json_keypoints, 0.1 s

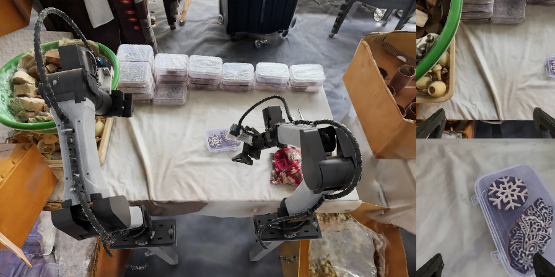R 281 -97 53, 19 67 -71, 96 -27 0, 93. L 276 273 321, 48 -1 -88, -3 -100 0, 93. Camera -176 24 878, 52 -2 -85, -5 -100 -1
{"right": {"points": [258.4, -177.6, 138.6, 227.1, -81.4, 52.9, 335.6, -112.2, 52.9]}, "left": {"points": [218.1, 274.3, 426.5, 274.1, 216.1, 321.2, 277.6, 329.2, 321.4]}}

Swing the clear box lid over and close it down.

{"right": {"points": [253.4, -188.4, 182.3, 220.1, -93.4, 95.9, 328.4, -125.4, 92.8]}, "left": {"points": [218.0, 274.3, 426.5, 274.1, 216.1, 321.3, 277.6, 329.2, 321.5]}}
